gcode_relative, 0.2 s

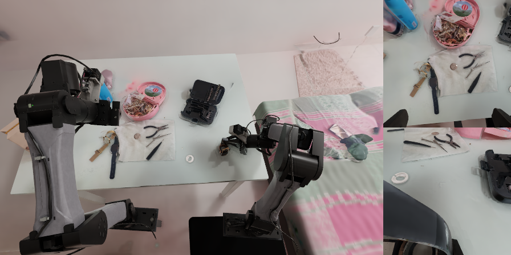R 330 -139 31, 15 89 -43, 99 -17 -1, 5. L 276 279 313, 50 2 -87, 1 -100 -2, 92. Camera -25 -6 827, 46 3 -89, 6 -100 0

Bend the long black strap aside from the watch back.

T1 G91 G1 X0.2 Y0.4 Z-0.1 A0.3 B0.2 C0.1 S0.7
